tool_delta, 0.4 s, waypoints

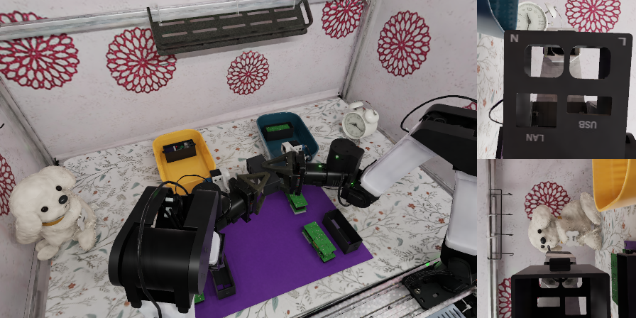R 70 510 482, -100 2 9, 2 100 -2, 41. L 63 510 446, 74 2 67, 0 -100 3, 40. Camera 651, 0 69 72, 100 0 0

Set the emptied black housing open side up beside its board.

R502497499501501498459 L500500500500500500528
